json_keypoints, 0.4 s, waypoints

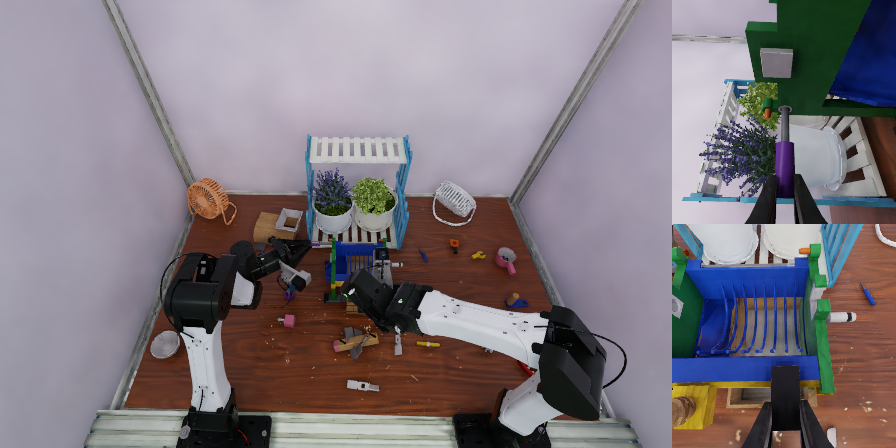R 288 -42 142, 71 -1 -71, -2 -100 0, 20. L 431 138 125, 51 -86 -1, -2 0 -100, 13. Camera -115 58 882, 64 0 -77, 0 -100 0
{"right": {"points": [203.0, -40.7, 226.2, 288.3, -21.8, 141.6, 287.6, -61.4, 141.4]}, "left": {"points": [370.1, 241.7, 126.0, 430.6, 138.2, 108.4, 431.3, 138.3, 141.5]}}

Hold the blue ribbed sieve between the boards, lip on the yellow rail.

{"right": {"points": [202.8, -40.6, 226.1, 288.1, -31.6, 141.5, 287.8, -51.6, 141.5]}, "left": {"points": [369.7, 240.1, 126.2, 429.8, 136.3, 115.0, 430.2, 136.3, 134.9]}}
